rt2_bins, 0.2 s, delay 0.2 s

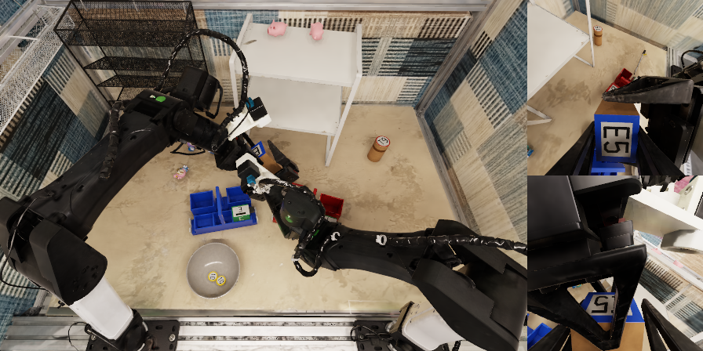R 352 17 246, 91 40 6, 31 -79 53, 72. L 348 26 249, 6 -73 -68, -94 -26 21, 44. Camera -2 0 744, 52 1 -86, 0 -100 -1

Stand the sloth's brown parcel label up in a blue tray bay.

0 106 118 126 128 129 127 60 128 128 128 128 129 128 167
